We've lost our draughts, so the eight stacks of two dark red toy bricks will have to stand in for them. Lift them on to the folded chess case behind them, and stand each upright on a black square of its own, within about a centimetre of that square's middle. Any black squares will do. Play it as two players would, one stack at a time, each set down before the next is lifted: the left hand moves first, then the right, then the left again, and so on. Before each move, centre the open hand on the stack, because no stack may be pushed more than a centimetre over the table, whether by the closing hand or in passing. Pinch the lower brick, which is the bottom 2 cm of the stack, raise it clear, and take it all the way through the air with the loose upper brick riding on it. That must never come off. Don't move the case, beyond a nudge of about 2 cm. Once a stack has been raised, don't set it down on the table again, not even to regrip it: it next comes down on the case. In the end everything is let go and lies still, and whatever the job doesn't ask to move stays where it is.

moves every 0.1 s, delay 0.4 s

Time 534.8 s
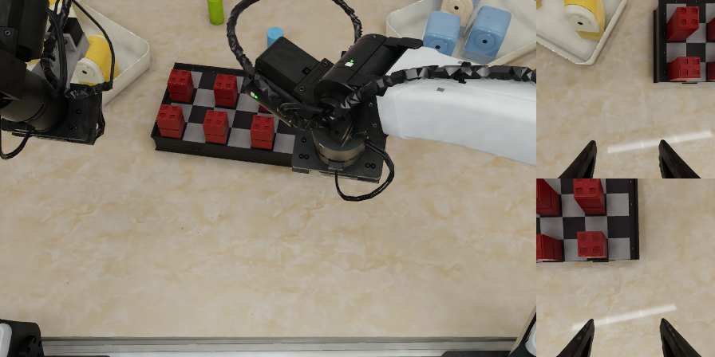C558 R525642345511591539598496481056 L432639362507586550599501485056

R510489497503497502500
R509490498503497502500
R508490498502497502500
R508490498502497502500
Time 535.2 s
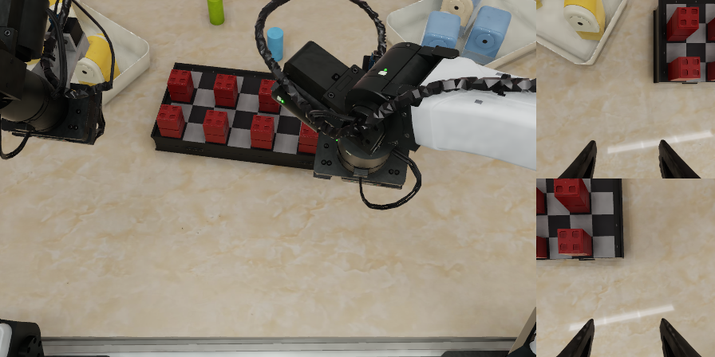C558 R530642343511591540598496481056 L432639362507586550599501485056

R508490497502497502500
R506491497502497502500
R502491498502498502500
R500491499502498502500
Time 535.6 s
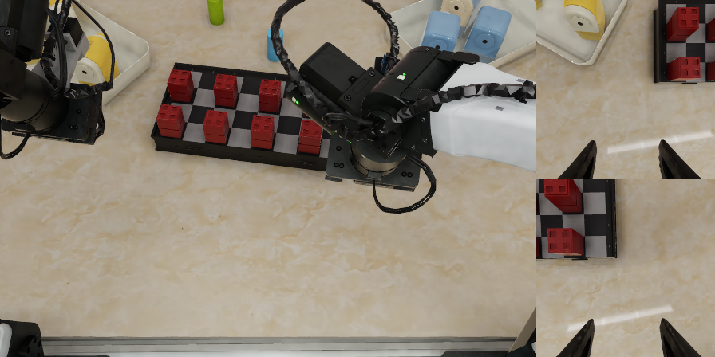C558 R533641343511591540598496481056 L432639362507586550599501485056

R499491499502498502500
R499491499502498502500
R499491499502498502500
R499492499502498502500
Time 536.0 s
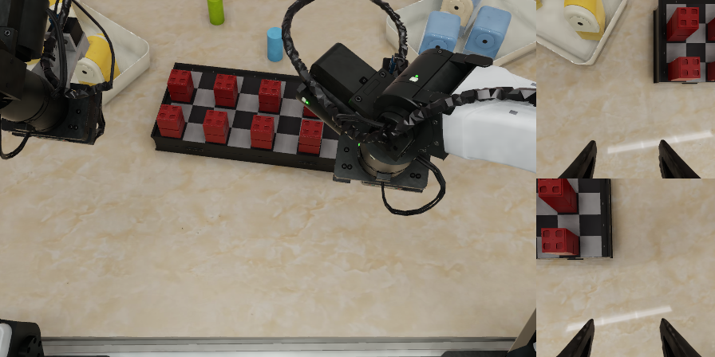C558 R535641342511591541598497482056 L432639362507586550599501485056

R499494499
R499498499
hold
hold
hold
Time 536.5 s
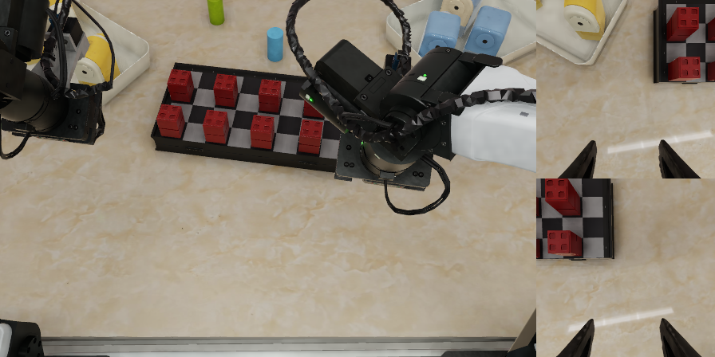C558 R535639342509590543598499482056 L432639362507586550599501485056

hold
hold
hold
hold
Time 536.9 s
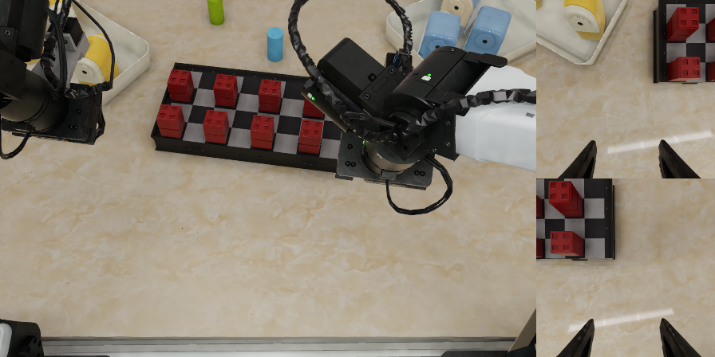C558 R535639342508590543599499483056 L432639362507586550599501485056

hold
hold
hold
hold
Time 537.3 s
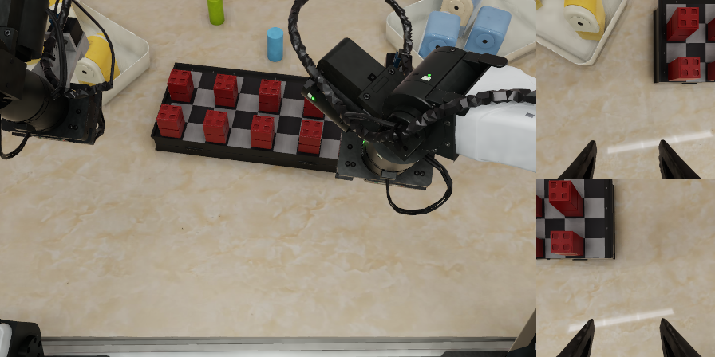C558 R535639342508590543599499483056 L432639362507586550599501485056

hold
hold
hold
hold
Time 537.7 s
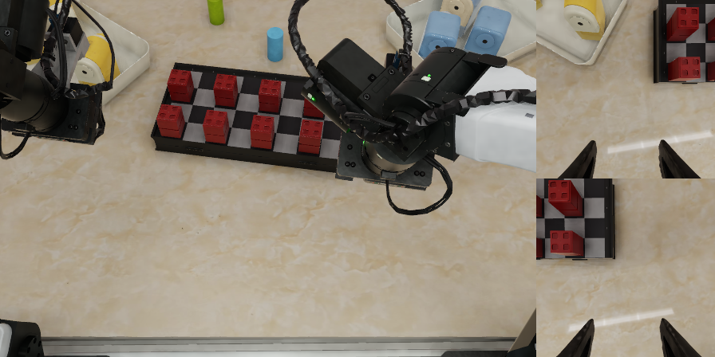C558 R535639342508590543599499483056 L432639362507586550599501485056

done
